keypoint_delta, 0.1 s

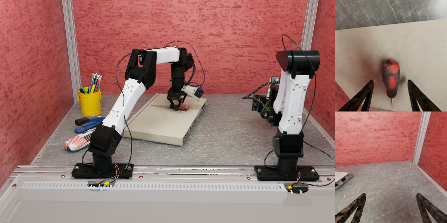R 419 528 1318, 11 12 99, 99 4 -11, 95. L 49 584 1406, 5 99 14, -37 15 -92, 63. Camera 651, 0 40 92, 100 0 0

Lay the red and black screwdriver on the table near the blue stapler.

R500500500505500500496500501 L500500500502499504498501496
